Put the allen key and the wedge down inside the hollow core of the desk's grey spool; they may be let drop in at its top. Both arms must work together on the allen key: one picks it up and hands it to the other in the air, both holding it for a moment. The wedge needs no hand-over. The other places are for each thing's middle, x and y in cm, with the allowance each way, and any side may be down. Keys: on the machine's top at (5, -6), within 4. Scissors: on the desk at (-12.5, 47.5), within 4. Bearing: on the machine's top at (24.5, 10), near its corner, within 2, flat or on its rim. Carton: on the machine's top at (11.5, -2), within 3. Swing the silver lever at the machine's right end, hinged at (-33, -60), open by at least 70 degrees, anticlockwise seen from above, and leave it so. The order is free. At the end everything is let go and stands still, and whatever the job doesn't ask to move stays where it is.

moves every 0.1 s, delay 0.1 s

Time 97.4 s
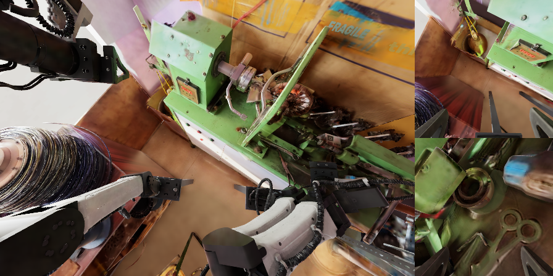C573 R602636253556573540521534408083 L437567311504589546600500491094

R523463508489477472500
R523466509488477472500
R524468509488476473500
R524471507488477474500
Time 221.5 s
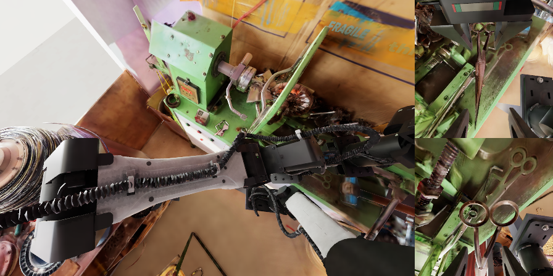C573 R588614261494600500507500400039 L562609259573568503505499400046

L502502504
L502502504
L507506506
L511510508500498501500
L512512509
L510511509
L508509508500498501500
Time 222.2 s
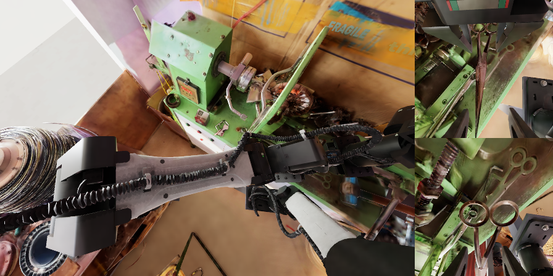C573 R588614261494600500507500400039 L565612260572570503505499400046

L509507507
L509507508501499501500
L506506507
L505507506
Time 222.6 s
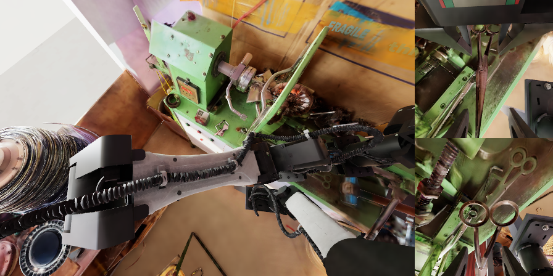C573 R588614261494600500507500400039 L567613260572570503505499400046

L505508506
L505509506
L504508506
L502505505
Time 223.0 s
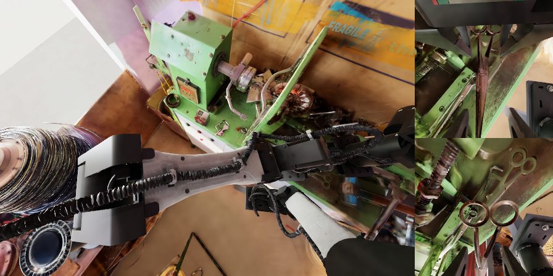C573 R588614261494600500507500400039 L568615260571571503505499400046

L502502505500499500495
L502502505500499500495
L502502505500499500490
L501504506501498501490
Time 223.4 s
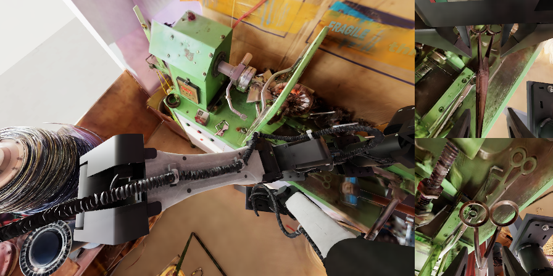C573 R588614261494600500507500400039 L569615260571570503505499400040

L500504506501498501490
L500504505501499501490
L500504504500499501490
L500504503500500501490
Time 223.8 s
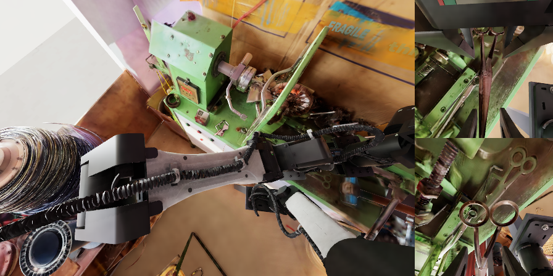C573 R587614261494600500507500400039 L569615262571570505507500400022

L500504501500500501490
L500504500499500501491
L500504500499500501492
L500504500500500501495
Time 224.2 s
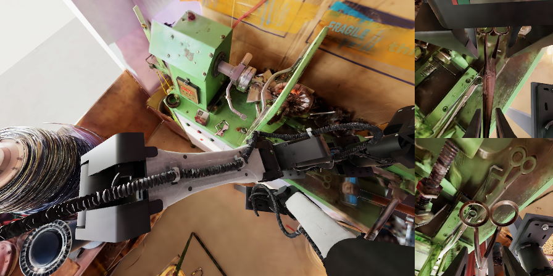C573 R587614261494600500507500400039 L569615262571570505507500400017

L500504500500501501495
L500504500500500501505
L500503501
L500504500
L500504501
L500503501
L500504501
L500504501
L500504501
L500504501
L500504501
L500504500
L500504500
L500503500
L499503501
L499503501
L499503500
L499503499
R500500500500500500518 L499503499
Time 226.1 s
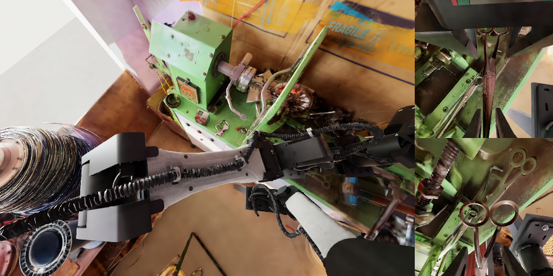C573 R588614261494600500507500400039 L569615262571570505507500400017

R500500500500500500518 L499503500
R500500500500500500511 L499503500
hold
L499498500
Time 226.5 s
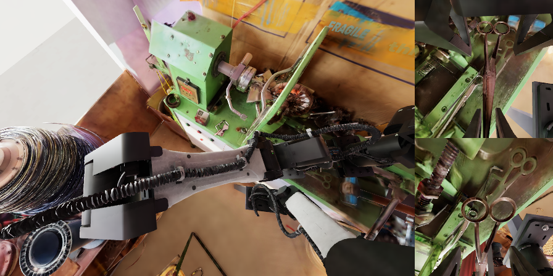C573 R588614261494600500507500400056 L569616262570571505507500400017

L499498500
R502489500 L499498500
R503478500 L499498500
R508471500 L499498500
R510473496497500502500 L499498500
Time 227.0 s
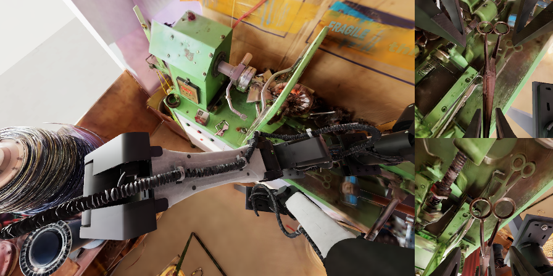C573 R589610263497600503507503400056 L569616262570571505507500400017

R512485489495502503500 L485502498
R515496482494505502500 L471506497
R511503482494504502500 L468507497
R513509478494506499500 L464498495498501499500
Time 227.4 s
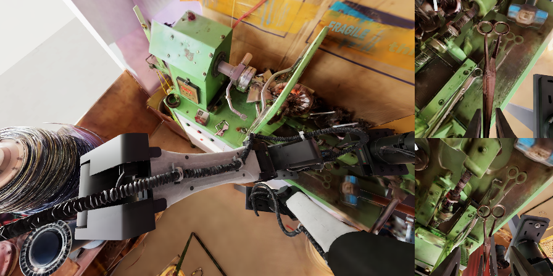C573 R594603262499600504503504400056 L562622261566575504507499400017

R517514473493509495500 L466487496497502498500
R520518468493511493500 L462486494496502498500
R521521467493512490494 L458489492495503501500
R523519468494511488494 L452497490493503506500
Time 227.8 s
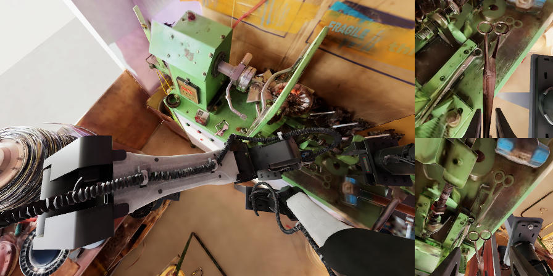C573 R597606255501600501493501400054 L552619261567574503508497400017

R525519469494511487487 L447502489491503509500
R522515475494509489487 L456504490493503508500
R522515475494509489487 L454506490492502509500
R522515473494510488487 L451507490492501510500
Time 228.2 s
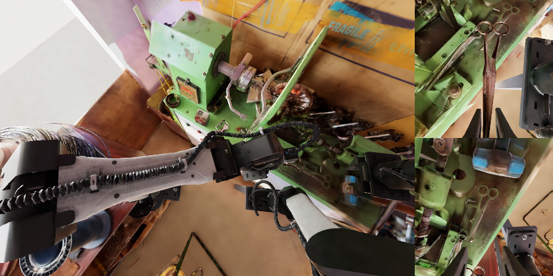C573 R601610249509600498483500401038 L542619260563578499509492401017

R523517468494512487487 L444508491491500511500
R520514474494509489487 L453507491492501509500
R521513474494509489487 L453507492492500509500
R521514473494510488488 L450509493492499510500
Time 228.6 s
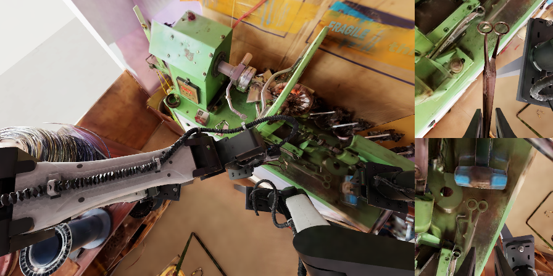C573 R605613242517598495473499404019 L530619261557582497513487402017

R521516467493512488493 L443511494491498511500
R518512473494509489500 L453509493492499509500
R520511473493509489500 L453509494492498509500
R520512472493510488500 L451510495492496509500
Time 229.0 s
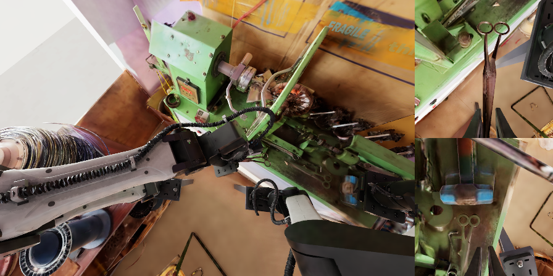C573 R609617235524597490462500407008 L517619263551586496521483404017

R521515468493512488500 L444511497491494510500
R517511473494509490500 L454510494492496508500
R518514476494507491500 L454510494492495508500
R519518478494505492500 L452511495491494509500
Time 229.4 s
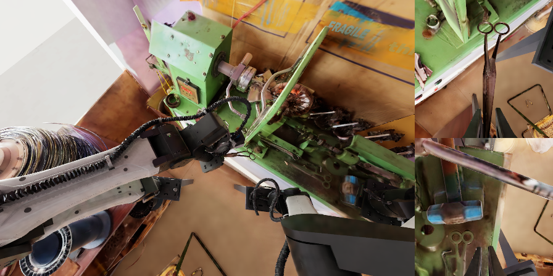C573 R612621229530594486454501411008 L506620267546589498532481407017

R518524477494505493500 L446511498491491509500
R516520481494504494500 L458510493492495507500
R517518482495503496500 L458511491492494507500
R518517481495502496500 L456511493492493507500
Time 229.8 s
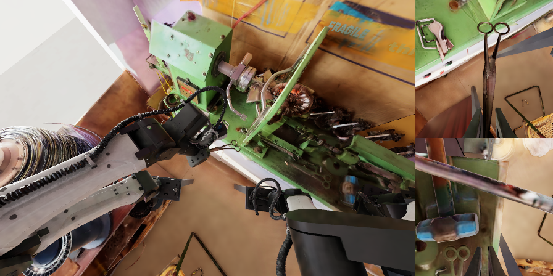C573 R615626225533593484451502413008 L494621271542591501544480413017

R518520479495501498500 L451510496492490507500
R517517478496500498500 L449509496492488507500
R518512478496499498500 L450510493492488506500
R517508481497498498500 L454510491492489506500
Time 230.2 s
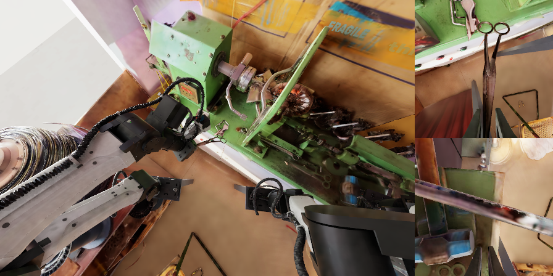C573 R619629220534592481449501414008 L480621277537593507561481423017

R518506482498496499500 L454510489492489505500
R521504482499495498500 L454510488492489505500
R523501483499495497500 L458510487493490504500
R526499483499493496500 L459509484493490504500
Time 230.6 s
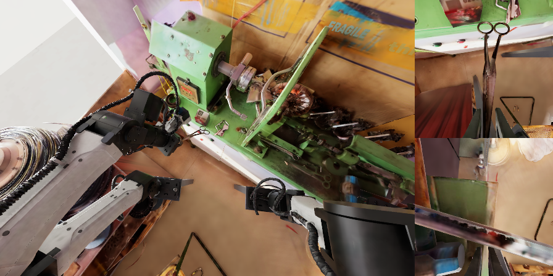C573 R622631215533593481451499413008 L468622282533594512574482435017

R527499483499492497500 L458509483493489504500
R526499483499493496500 L462509481493490503500
R529499482499491496500 L463509479493489503500
R531499481499490495500 L463510476493489502500
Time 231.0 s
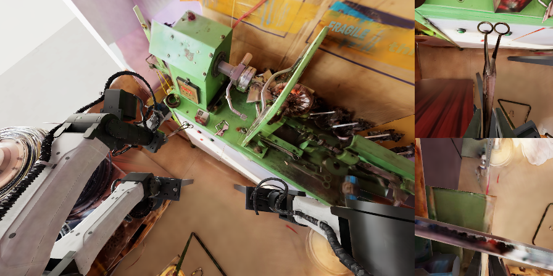C573 R626631212533593484456500410008 L455622284527595517585484450017

R531499482499491495500 L468509476494490501500
R534499482498489495500 L468510473494490501500
R537498481498488495500 L469509472495489500500
R536498482498489494500 L474509472494490499500
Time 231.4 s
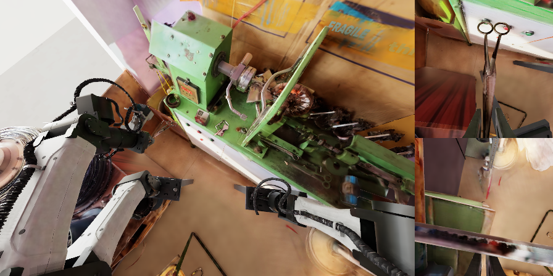C573 R632631207533594488465500406008 L438622283520595523595488470017

R538498482498489494500 L476510470495490499500
R540498483499488494500 L477510468496490498500
R538499484499489494500 L482511469496491497500
R539499486499489494500 L485511469497491496500
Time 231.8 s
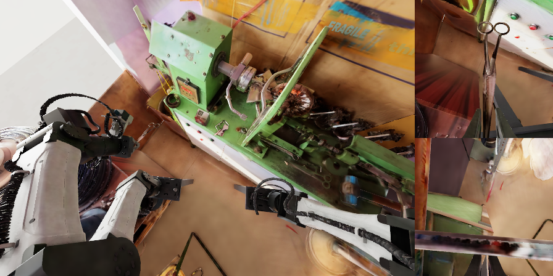C573 R639631203534593491474500404008 L426623279512596527599491488017

R540500488499488495500 L486512468498490495500
R538500489499489495500 L491512470498491495500
R538500491500488495500 L492513470500491494500
R537501493500488496500 L492514471503491495500
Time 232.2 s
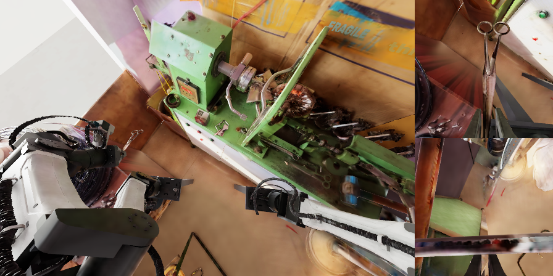C573 R649630201536593494485500401008 L414624270504596528600494507017

R536502493500489496500 L494513475504491495500
R538502496500489495500 L495514477506492496500
R539502498500488495500 L494513478508491498500
R536502498501490496500 L497513481508492497500
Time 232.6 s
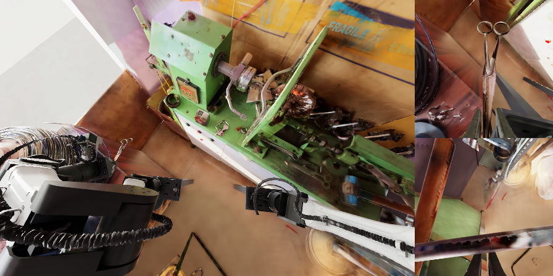C573 R656630200536593498494500400008 L407626261499596529597494523017

R538502499501490495500 L497515480509491499500
R538502502500489496500 L497516480510491500500
R535504504500489496500 L500515483510492500500
R535504508501489496500 L499516483511491502500
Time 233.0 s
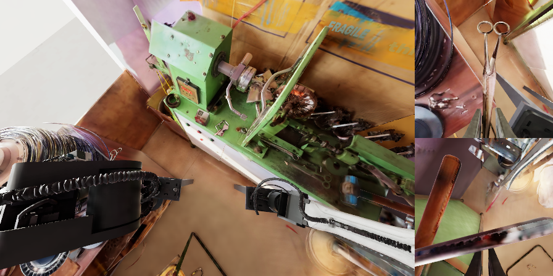C573 R666629199537593501503500400008 L400631248490594532590495543017

R534505511501489496500 L499518482513490504500
R530505510502490496500 L502516487512492503500
R532506512502489496500 L502518487512491506500
R533506513502489496500 L500519487513491509500
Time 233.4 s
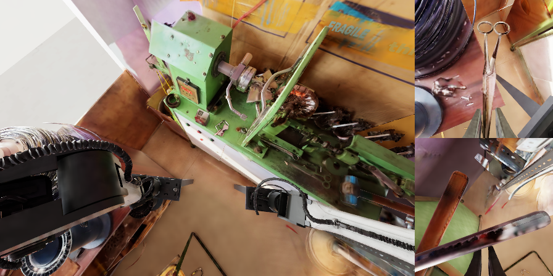C573 R672629201536593504511500401008 L397635238480592535584497555017

R530506513502490496500 L503517492513492507500
R522507511502493496500 L502518492513491509500
R515508508502495497500 L501518492513490512500
R512508507503496497500 L504523491515486514500
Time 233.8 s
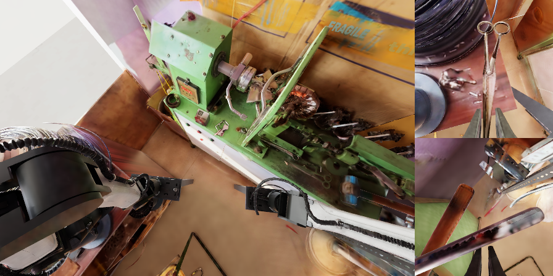C573 R676629202537593505516499401008 L396641230470588537575498566017

R512508507503496497500 L504524493515485516500
R512509506503497497500 L502523499514487518500
R512509507503497497500 L499521500513487519500
R512509507503497497500 L497520505510491517500
